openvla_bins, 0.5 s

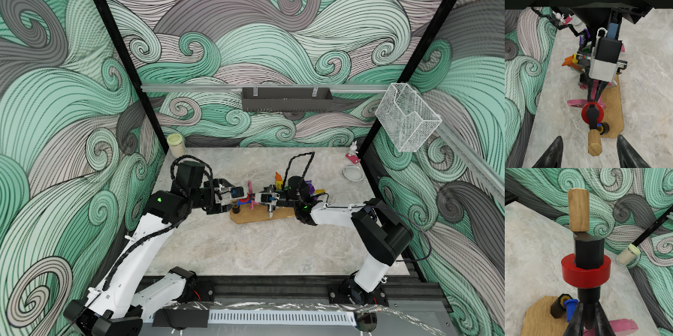R -2 112 798, -97 -5 24, 8 -99 11, 12. L -65 90 676, 65 5 76, 14 97 -18, 54. Camera 861, 0 -65 -76

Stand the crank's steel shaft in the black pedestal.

128 127 127 129 127 127 0 128 128 128 127 127 129 142
